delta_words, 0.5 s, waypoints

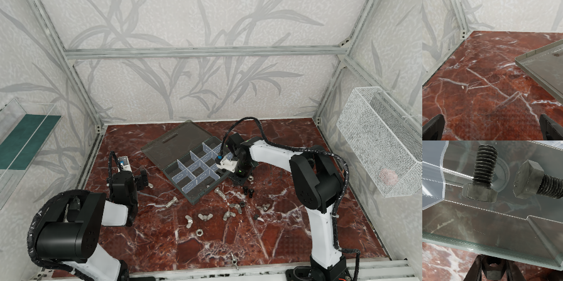R 104 800 486, -12 99 7, 55 1 83, 23. L -330 735 489, -32 35 88, 95 7 31, 93. Camera 816, 0 74 67, 100 0 0

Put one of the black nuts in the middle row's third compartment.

R right 5 up 35 near 5 tipaway 0 close 23 L right 0
